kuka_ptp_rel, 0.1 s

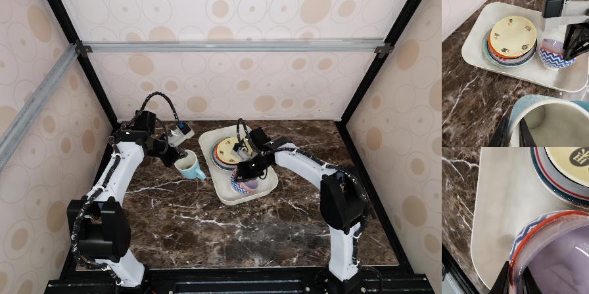R joints 31 117 93 -48 -27 6, 359 -11 100, 1 54 -84, 46 -75 -47, 14. L joints -3 96 86 -50 34 44, 398 183 216, 37 -59 -71, -84 -54 1, 13. Camera -116 67 894, 62 -2 -78, -2 -100 1

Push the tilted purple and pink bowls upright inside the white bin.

R: PTP_REL {A1 0.94, A2 0.36, A3 1.45, A4 -1.88, A5 3.16, A6 -0.24}
R: GRIP(0.0)
L: GRIP(0.0)
